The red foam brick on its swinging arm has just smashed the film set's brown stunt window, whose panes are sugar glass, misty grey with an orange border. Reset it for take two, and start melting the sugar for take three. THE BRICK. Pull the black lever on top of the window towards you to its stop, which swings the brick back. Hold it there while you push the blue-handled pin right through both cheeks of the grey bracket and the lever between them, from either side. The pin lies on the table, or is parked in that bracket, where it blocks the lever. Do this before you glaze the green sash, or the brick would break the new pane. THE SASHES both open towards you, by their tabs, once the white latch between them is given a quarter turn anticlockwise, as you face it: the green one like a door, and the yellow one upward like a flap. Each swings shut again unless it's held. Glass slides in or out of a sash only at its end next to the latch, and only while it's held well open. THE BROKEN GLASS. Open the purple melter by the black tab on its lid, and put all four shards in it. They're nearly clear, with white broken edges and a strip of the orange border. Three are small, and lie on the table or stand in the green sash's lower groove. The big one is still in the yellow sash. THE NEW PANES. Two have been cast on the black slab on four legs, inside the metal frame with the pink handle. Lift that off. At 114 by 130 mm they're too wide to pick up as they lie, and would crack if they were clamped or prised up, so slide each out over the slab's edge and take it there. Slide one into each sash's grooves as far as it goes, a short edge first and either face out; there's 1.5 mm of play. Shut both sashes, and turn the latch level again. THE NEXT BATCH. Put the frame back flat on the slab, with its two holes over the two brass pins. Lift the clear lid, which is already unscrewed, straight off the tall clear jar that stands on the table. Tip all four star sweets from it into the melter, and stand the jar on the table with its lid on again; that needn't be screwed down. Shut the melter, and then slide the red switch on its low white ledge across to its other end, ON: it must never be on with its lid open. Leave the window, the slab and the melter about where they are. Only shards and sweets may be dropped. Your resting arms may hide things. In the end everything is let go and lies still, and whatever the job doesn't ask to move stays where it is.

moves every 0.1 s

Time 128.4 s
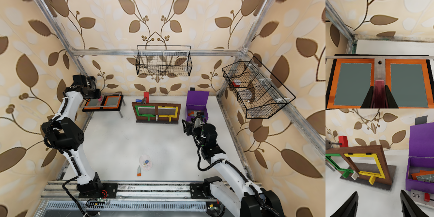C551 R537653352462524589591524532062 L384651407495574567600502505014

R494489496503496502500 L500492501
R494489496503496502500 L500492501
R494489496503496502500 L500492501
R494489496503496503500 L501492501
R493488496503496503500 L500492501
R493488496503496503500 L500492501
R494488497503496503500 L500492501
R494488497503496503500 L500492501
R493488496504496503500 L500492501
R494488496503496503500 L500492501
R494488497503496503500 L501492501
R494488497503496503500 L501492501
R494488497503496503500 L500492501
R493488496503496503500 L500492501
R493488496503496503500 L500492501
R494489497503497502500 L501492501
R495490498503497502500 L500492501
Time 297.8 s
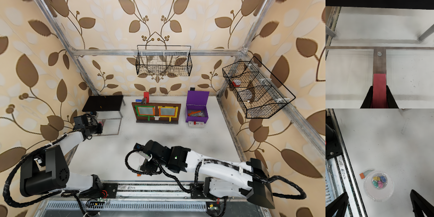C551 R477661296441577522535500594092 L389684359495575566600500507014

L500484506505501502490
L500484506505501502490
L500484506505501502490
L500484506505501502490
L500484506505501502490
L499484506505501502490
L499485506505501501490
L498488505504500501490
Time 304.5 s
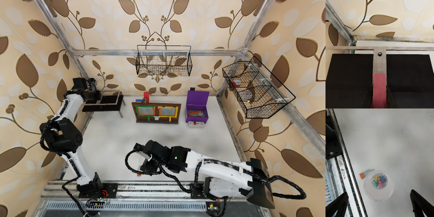C551 R477661296441577522535500594092 L384654406496572570600501504014

L499508501
L500504500
L499503501
L500503501
L500503500
L499503500
L500506500
L501509500
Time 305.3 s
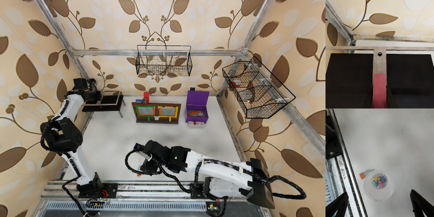C551 R477661296441577522535500594092 L384655406496572569600501504014

L501510499
L501509499
L501507500
L501505500
hold
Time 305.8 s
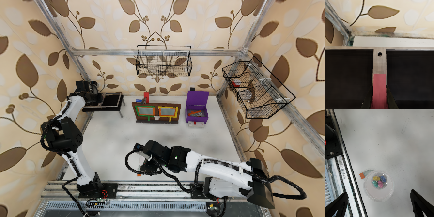C551 R477661296441577522535500594092 L384660405497573568600501504014

L501498501
L500495501
L500494501
L500495500
L500495500
L500495500
L500495500
L500495500
L500495500
L500495500
L500495500
L500495500
L500496500
L500495500
L500496500
L500496500
L500496500
L500496500
L500496500
L500496500
L500496500
L500496500
L500496500
L500496500
L500498500
L500501500
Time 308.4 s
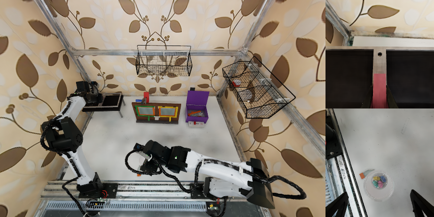C551 R477661296441577522535500594092 L384660406497573569600501504014

L500504500
L500507500
L501509499
L501510499
L500510499
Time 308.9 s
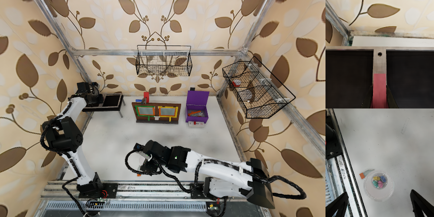C551 R477661296441577522535500594092 L384662406497572569600501504014

L500511499
L500500500
L500500500
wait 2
L500501500
L500504500
L500507500
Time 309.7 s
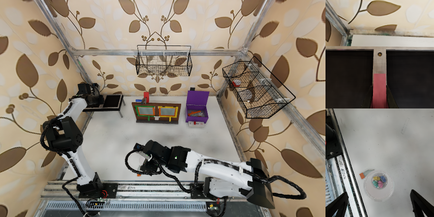C551 R477661296441577522535500594092 L384664406496573569600501504014

L500509500
L500510500
L500510499
L500511499
L500511499
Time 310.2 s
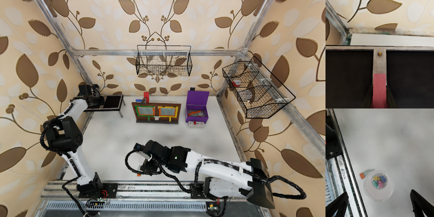C551 R477661296441577522535500594092 L384666406496572569600501505014

L500513500
L500516500
L500516500
L500500500500500500490
hold
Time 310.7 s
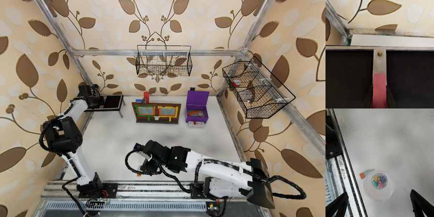C551 R477661296441577522535500594092 L384666406496571570600501505014

hold
hold
R496508501 L500501500500500500534
R493517502 L500501500500500500534
R490526503 L500501499500500500524
R487532503 L500504497
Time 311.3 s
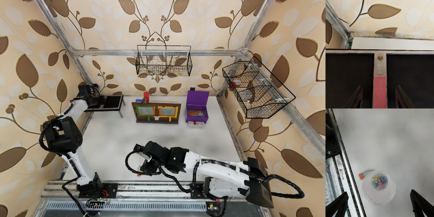C551 R476666296441578522535500594092 L384665407496569572600501505046

R488526503 L501491490
R490517503 L501478484497500499500
R492509503 L502472481496500499500
R494505502 L505473470496500499513
R495505502 L510484459495501499513
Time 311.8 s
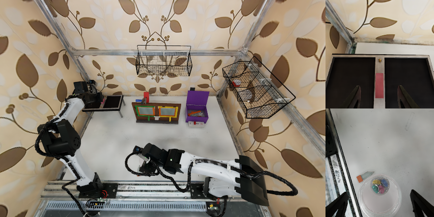C551 R474670297440577522535500594092 L385653404495566575600502505055

R497506501 L511499455493501499507
R497506501 L514513452491501498500
R498507501 L516521452490501498500
R498507501 L518525449490501498500
R498507501 L513520462492501499500
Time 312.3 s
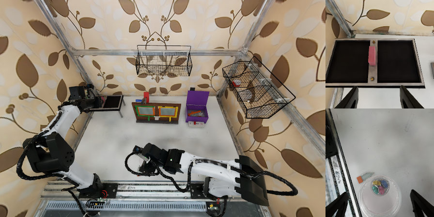C551 R474670297440577522535500594092 L390650387497568574600501503059

R498507501 L512516463494500499500
R498507501 L512515461494500499500
R499506500 L515520452493500499500
R500504500 L512516463493500499500
L511515463494500499500
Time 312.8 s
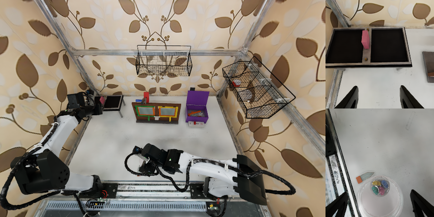C551 R474672297441577522535500594092 L396648374497566575600502502059

L512518460493500499500
L515524451491500499500
L511520461492500499500
L511519461491499499500
L511523458490499499500
